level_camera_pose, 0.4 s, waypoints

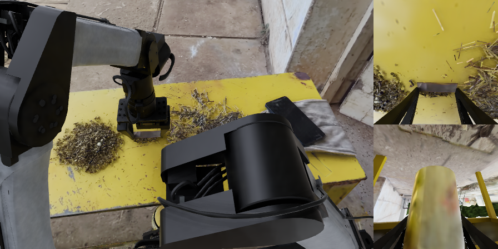R -35 654 223, -23 71 67, -94 1 -34, 83. L -93 542 398, 0 100 -1, 100 0 5, 66. Camera 556, 0 79 62, 100 0 0
R491664306477571567406501466083 L477636350500600499600500505066

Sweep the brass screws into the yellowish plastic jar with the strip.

R491664306476571567406501466069 L477635340500600496600501508054
